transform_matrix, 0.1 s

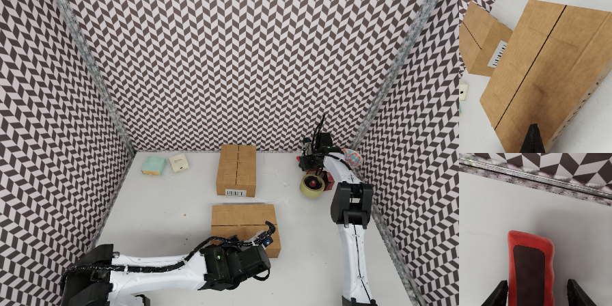R 635 -315 32, 53 11 -84, 24 -97 2, 55. L 203 12 140, 73 -16 -67, -64 -53 -57, 0. Camera -91 28 856, 70 3 -72, 2 -100 -1
right matrix: 0.816 0.236 0.527 0.635 0.207 -0.972 0.114 -0.315 0.539 0.016 -0.842 0.032; gripper: 0.055
left matrix: 0.262 -0.636 0.725 0.203 -0.836 -0.525 -0.158 0.012 0.481 -0.565 -0.670 0.140; gripper: 0.000

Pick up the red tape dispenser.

right matrix: 0.820 0.238 0.520 0.635 0.204 -0.971 0.122 -0.309 0.534 0.006 -0.845 0.029; gripper: 0.014
left gripper: 0.001
